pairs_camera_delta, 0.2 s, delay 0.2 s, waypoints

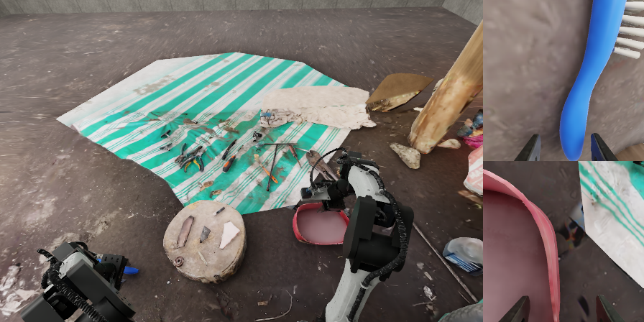R 278 153 829, -32 50 80, -6 -86 51, 56. L -381 364 747, 11 41 90, 11 -91 40, 42. Camera 813, -3 -68 -73

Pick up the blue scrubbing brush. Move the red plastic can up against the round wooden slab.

R: position x=-2 y=+6 z=+7 rotation rx=-0.3 ry=+0.6 rz=+0.1 grip=-1 | L: position x=+4 y=+2 z=+9 rotation rx=-0.4 ry=+0.5 rz=+0.7 grip=-1
